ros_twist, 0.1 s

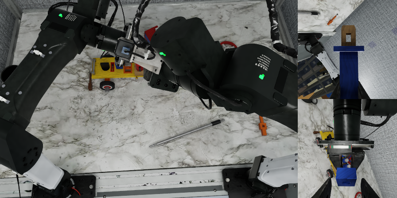R 252 14 369, 67 44 -60, 75 -36 56, 43. L 298 2 300, -15 -91 -38, 75 -36 56, 22. Camera -24 27 790, 38 -1 -93, -5 -100 -1

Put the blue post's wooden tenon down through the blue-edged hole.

right_twist: {linear: {x: 0.019, y: 0.010, z: -0.013}, angular: {x: 0.00, y: 0.00, z: 0.00}}
right_gripper: {position: 0.045}
left_twist: {linear: {x: 0.000, y: 0.000, z: 0.000}, angular: {x: 0.00, y: 0.00, z: 0.00}}
left_gripper: {position: 0.000}
